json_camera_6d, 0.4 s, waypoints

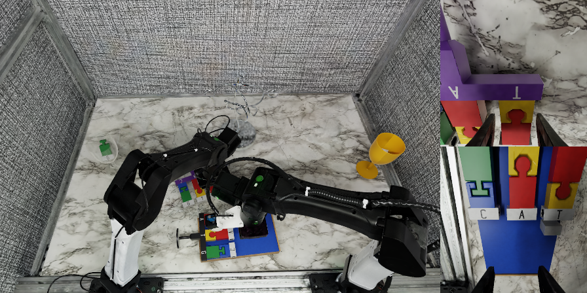R 76 222 739, -3 57 82, -10 -82 57, 45. L -29 120 908, -5 47 88, 93 -29 21, 42. Camera 844, 0 -57 -82
{"right": {"position": [0.076, 0.222, 0.739], "rotation": [-0.995, 0.066, -0.080, -0.100, -0.818, 0.566], "gripper": 0.045}, "left": {"position": [-0.029, 0.120, 0.908], "rotation": [-0.355, -0.831, 0.428, 0.934, -0.292, 0.208], "gripper": 0.042}}

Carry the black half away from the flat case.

{"right": {"position": [0.066, 0.220, 0.739], "rotation": [-0.995, 0.064, -0.079, -0.098, -0.819, 0.566], "gripper": 0.046}, "left": {"position": [-0.031, 0.098, 0.870], "rotation": [-0.349, -0.833, 0.429, 0.937, -0.292, 0.194], "gripper": 0.042}}
